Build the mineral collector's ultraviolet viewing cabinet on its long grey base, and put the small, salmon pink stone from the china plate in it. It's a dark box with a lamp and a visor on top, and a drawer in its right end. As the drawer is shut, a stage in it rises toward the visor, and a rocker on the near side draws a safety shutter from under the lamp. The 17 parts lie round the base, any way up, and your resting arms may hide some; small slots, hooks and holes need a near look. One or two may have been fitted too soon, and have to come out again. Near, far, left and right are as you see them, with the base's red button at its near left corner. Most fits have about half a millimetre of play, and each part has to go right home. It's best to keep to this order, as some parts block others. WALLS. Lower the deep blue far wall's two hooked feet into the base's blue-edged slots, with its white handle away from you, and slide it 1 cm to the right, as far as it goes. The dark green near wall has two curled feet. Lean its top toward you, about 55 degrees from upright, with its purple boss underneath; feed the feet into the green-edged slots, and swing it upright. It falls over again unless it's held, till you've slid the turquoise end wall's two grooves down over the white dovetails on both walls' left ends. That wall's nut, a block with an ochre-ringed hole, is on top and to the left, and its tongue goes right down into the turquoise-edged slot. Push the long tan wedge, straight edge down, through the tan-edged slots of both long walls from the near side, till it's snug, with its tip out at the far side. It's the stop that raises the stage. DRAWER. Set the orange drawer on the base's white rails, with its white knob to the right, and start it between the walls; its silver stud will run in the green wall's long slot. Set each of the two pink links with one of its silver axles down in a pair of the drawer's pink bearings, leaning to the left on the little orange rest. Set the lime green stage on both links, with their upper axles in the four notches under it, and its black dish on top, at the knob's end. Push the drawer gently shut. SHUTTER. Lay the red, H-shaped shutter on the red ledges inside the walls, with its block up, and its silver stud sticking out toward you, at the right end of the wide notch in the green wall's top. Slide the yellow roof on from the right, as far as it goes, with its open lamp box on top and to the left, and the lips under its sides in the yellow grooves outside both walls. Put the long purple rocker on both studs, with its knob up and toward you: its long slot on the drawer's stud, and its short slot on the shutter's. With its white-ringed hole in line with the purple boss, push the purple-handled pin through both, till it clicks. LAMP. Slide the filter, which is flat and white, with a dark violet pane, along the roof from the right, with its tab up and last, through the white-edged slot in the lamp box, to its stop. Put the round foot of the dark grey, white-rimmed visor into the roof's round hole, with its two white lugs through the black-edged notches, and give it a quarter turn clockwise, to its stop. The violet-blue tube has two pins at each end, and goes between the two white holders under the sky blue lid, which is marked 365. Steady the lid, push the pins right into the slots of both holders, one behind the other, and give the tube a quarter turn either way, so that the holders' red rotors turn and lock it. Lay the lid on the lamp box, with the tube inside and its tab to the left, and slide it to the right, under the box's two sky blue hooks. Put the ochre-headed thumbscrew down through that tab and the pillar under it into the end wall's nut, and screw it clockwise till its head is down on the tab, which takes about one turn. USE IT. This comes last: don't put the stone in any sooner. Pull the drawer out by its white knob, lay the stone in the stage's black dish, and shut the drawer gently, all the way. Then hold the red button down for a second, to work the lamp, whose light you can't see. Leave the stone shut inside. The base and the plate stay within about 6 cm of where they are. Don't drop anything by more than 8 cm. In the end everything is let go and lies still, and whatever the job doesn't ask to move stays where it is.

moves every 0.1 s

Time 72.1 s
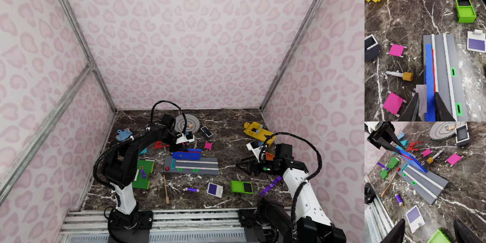C549 R566682335428554542568545558060 L504692359571570494493499400023

hold
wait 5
L493493500
L487487501
L476478502
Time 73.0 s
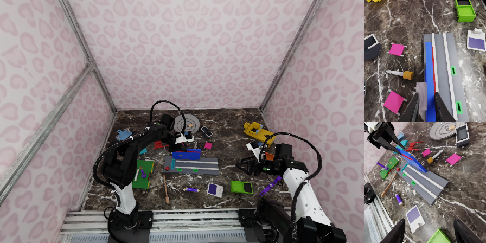C549 R566682335428555542568545558060 L504692359571570494493500400023

L469468502499499500500
L456465502487496497500
L448463500475492492500
L445479501464488485500
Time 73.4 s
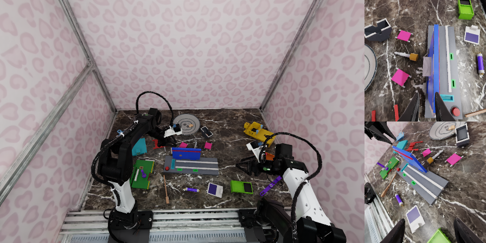C549 R566682335428555542568545558060 L489685364570571494500492400023

L448500497456485480500
L472530491465490482500
L494546491479495486500
L509547490492499490477
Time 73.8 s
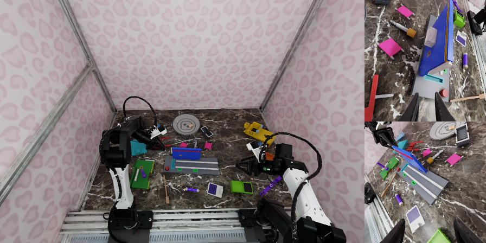C549 R566682335428555542568545558060 L472700363579558480511453412016

L513547494499500492477
L516536500504500493491
L520527503505500493500
L523513504505499493500
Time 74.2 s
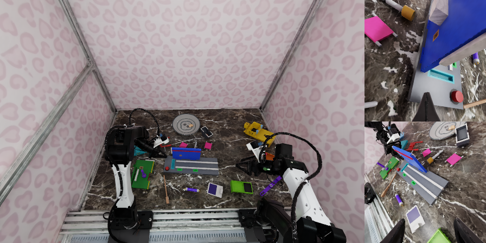C549 R566682335428555542568545558060 L475714359580556477509452413000

L524505505503498493500
L518498505502497494500
L511497506501498496500
L509497504
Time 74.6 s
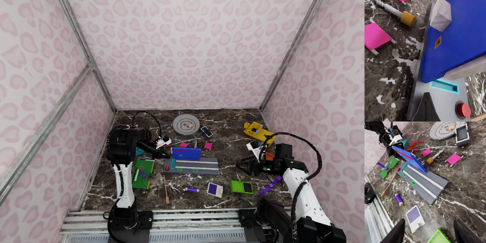C549 R566682335428555542568545558060 L478715359582553479508453412000

L509497503
L512497502
L514497501
L516497501
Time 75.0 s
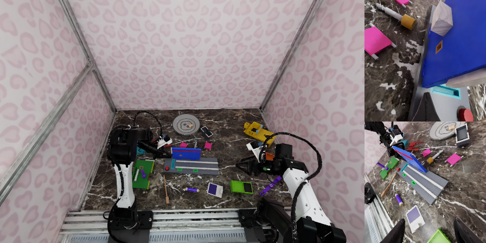C549 R566682335428555542568545558060 L480715360583552480508453412000

L516497501
L515496500501500500500
L513494500501501499500
L510494500
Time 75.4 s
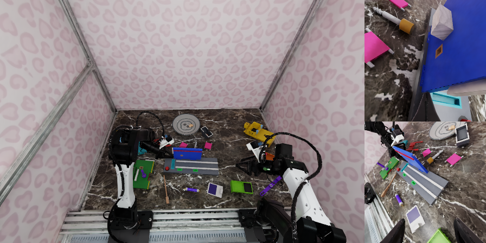C549 R566682335428555542568545558060 L484715360584550480507452412000

L507494500
L506494501
L506494501
L506494501
L505494501
L505495501
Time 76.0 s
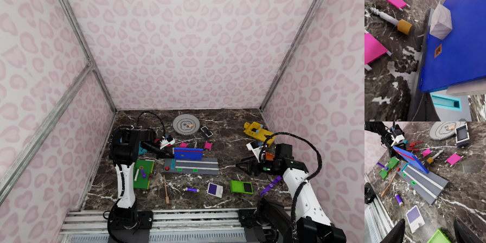C549 R566682335428555542568545558060 L485715359584550479507452412000

L503495501
L503495502
L503495501
L503495501
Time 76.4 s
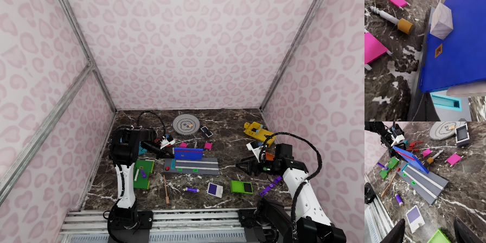C549 R566682335428555542568545558060 L485715359583552479507452412000

L503495502
L503495501
L503495501
L503495501
L503495501
L503495501
L502496501
L502496501
L502496501
L502496501
L502496501
L502496501
L502497501
L502497501
L502497501
L502497501
L502497501
L502497501
L495497502501499499500
L488498504501498500500
L475493503499497504500
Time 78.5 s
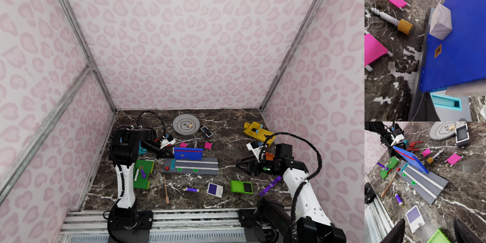C549 R566682335428555542568545558060 L485714360583551479507454412000

L462487503497496507500
L448486490488489524521
L434491477479481541521
L425498462472472554515
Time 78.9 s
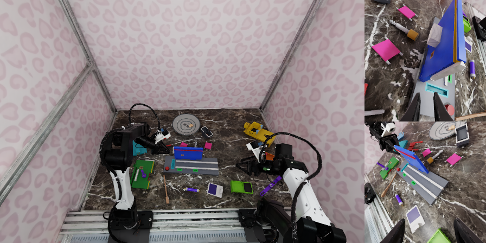C549 R566682335428555542568545558060 L477702361580559487521454414020

L418505454468464561500
L409512452469455563500
L402514454471449563500
L399513454477444560500
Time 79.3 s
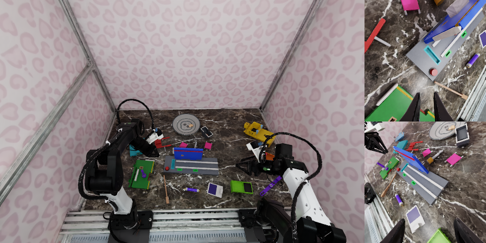C549 R566682335428555542568545558060 L461694351550586498568459439020

L397510455482441558500
L409525461486450550500
L422538470489458542500
L439545480490472532500
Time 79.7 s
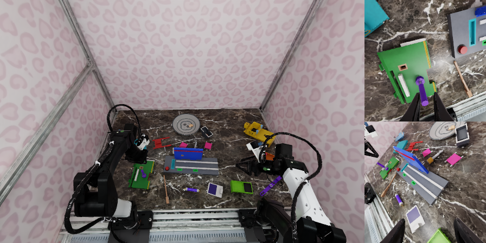C549 R566682335428555542568545558060 L446696340520598503595481476020

L450540489493481525500
L458526498497488521500
L461519499497491519500
L463516497496492518500
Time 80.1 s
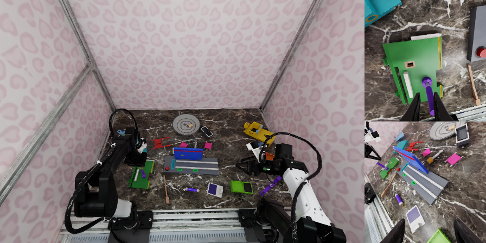C549 R566682335428555542568545558060 L443701340514599504598486484020

L465516494495493517500
L465516493494493517500
L465516492494493516500
L468514492494495515500
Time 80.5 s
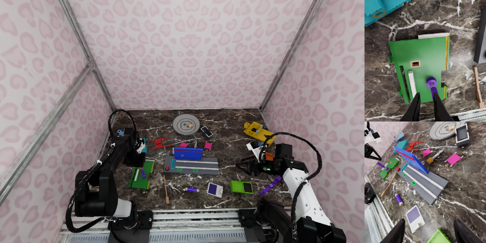C549 R566682335428555542568545558060 L440703340511599503599489488020

L474511494495497514500
L480506497498499512500
L484503499499499510500
L488501499500500508500
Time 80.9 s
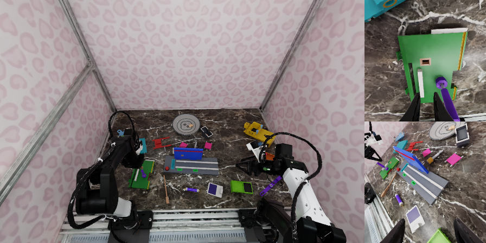C549 R566682335428555542568545558060 L436705339504600500599496490020

L491500499500500506500
L495500499500500503500
L498499500
hold
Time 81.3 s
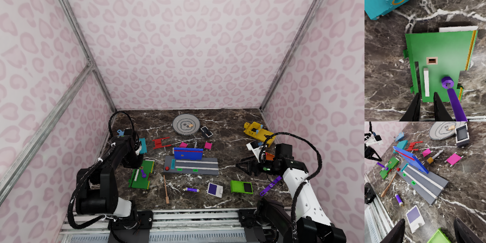C549 R566682335428555542568545558060 L435705339500600500599500490020

hold
hold
L501506500
L500513500
L500520499
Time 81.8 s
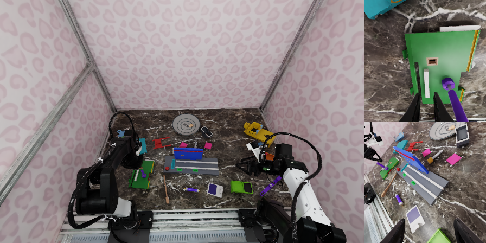C549 R566682335428555542568545558060 L434707338500600500600500490020

L500521500499500500500
L500518503
L500514505
L500511504
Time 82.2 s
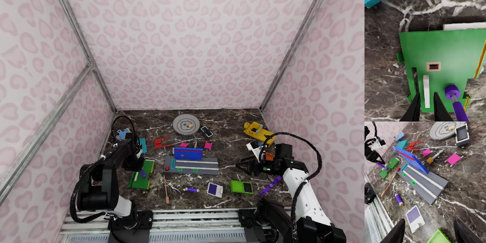C549 R566682335428555542568545558060 L434712338500600499600500490020

L500511503
L500511502
L500509501
L500509501
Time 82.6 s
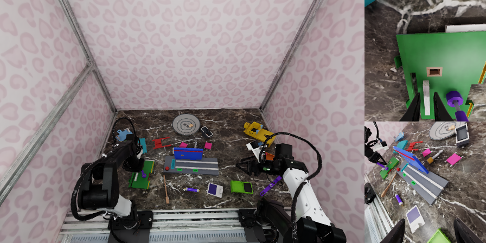C549 R566682335428555542568545558060 L434715338500600499600500490020

L500509501
L500508501
L500505500
L500503501
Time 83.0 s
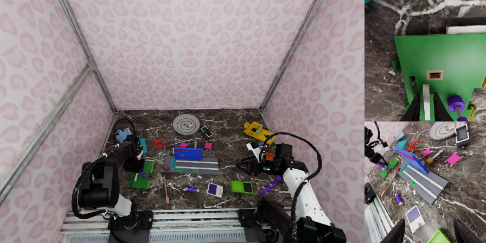C549 R566682335428555542568545558060 L434716338500600500600500490020

L500502500
L500502500
L500502499
L500502499
L500502499
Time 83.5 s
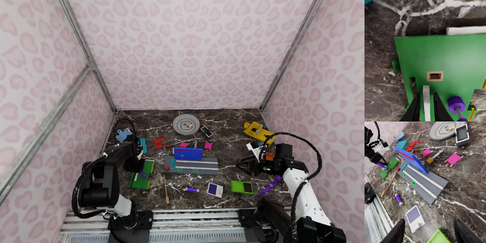C549 R566682335428555542568545558060 L434716338500600500600500490020

hold
hold
hold
hold
L500500500500500500480
